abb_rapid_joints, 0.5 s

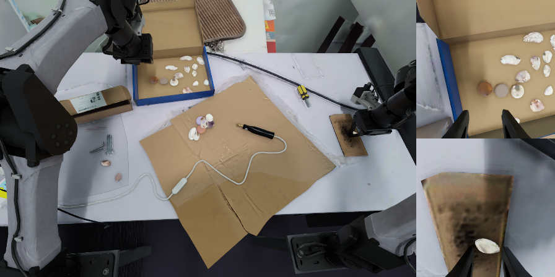R joints -32 114 76 -51 1 -32, 308 -496 19, 0 0 -100, 1 -100 0, 34. L joints -16 142 138 -62 1 -12, 554 153 103, 38 -11 -92, -10 -99 8, 40. Camera 61 7 564, 42 -6 -90, -7 -100 3
T_ROB_R: MoveAbsJ [-31.7,114.3,76.4,-51.3,0.6,-32.2], vmax, fine, tool0;
T_ROB_R: g_MoveTo 33.9;
T_ROB_L: MoveAbsJ [-15.8,142.2,137.8,-61.6,0.6,-11.6], vmax, fine, tool0;
T_ROB_L: g_MoveTo 40.0;

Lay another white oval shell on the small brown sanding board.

T_ROB_R: MoveAbsJ [-23.7,105.7,80.5,-63.8,0.4,-21.0], vmax, fine, tool0;
T_ROB_R: g_MoveTo 33.2;
T_ROB_L: g_MoveTo 38.9;
